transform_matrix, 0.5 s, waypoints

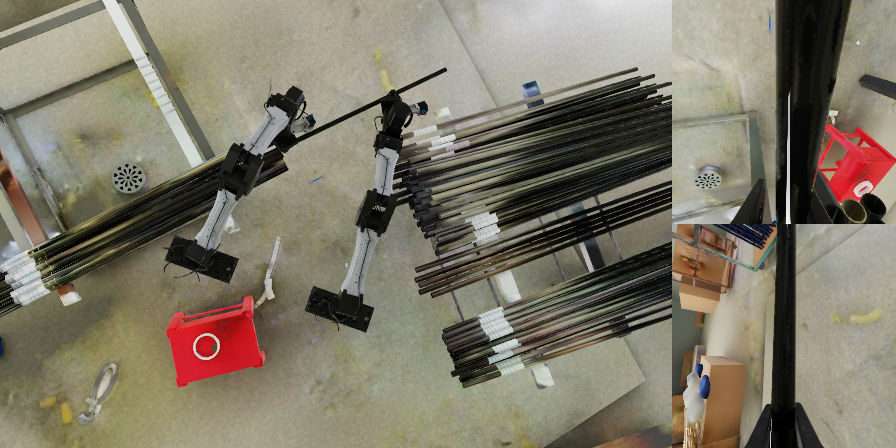R 739 -160 -4, 88 14 -46, -36 -44 -82, 17. L 433 123 -15, -20 -15 -97, -64 -73 25, 26. Camera 5 24 1647, 15 -9 -98, 34 -93 14
right matrix: 0.317 -0.360 0.877 0.739 -0.886 -0.442 0.139 -0.160 0.338 -0.821 -0.460 -0.004; gripper: 0.017
left matrix: 0.744 -0.636 -0.204 0.433 -0.666 -0.730 -0.155 0.123 -0.050 0.251 -0.967 -0.015; gripper: 0.026

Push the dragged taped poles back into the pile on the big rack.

right matrix: 0.335 -0.350 0.875 0.739 -0.882 -0.443 0.161 -0.147 0.331 -0.825 -0.457 -0.002; gripper: 0.013
left matrix: 0.748 -0.649 -0.143 0.436 -0.664 -0.724 -0.186 0.126 0.017 0.233 -0.972 0.001; gripper: 0.025
